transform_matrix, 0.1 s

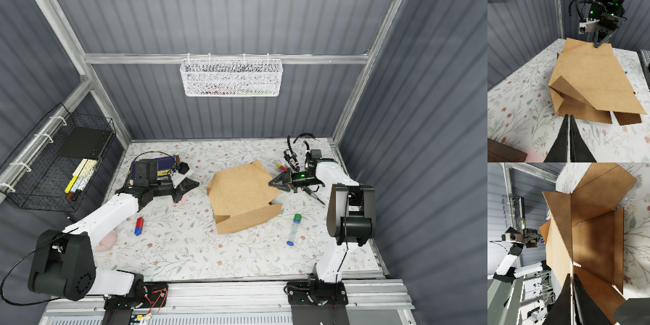R 352 -169 158, 10 91 -40, 13 -41 -90, 3. L 337 120 185, 39 -81 -44, -91 -42 -3, 0. Camera -128 -49 877, 64 -1 -77, -2 -100 0
right matrix: 0.986 0.133 0.103 0.352 -0.039 -0.414 0.909 -0.169 0.163 -0.900 -0.403 0.158; gripper: 0.003
left matrix: 0.162 -0.908 0.386 0.337 -0.411 -0.418 -0.810 0.120 0.897 -0.027 -0.441 0.185; gripper: 0.000

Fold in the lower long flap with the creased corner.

right matrix: 0.985 0.130 0.110 0.353 -0.043 -0.438 0.898 -0.170 0.165 -0.889 -0.427 0.153; gripper: 0.000
left matrix: 0.204 -0.858 0.471 0.329 -0.360 -0.513 -0.779 0.078 0.910 -0.010 -0.414 0.191
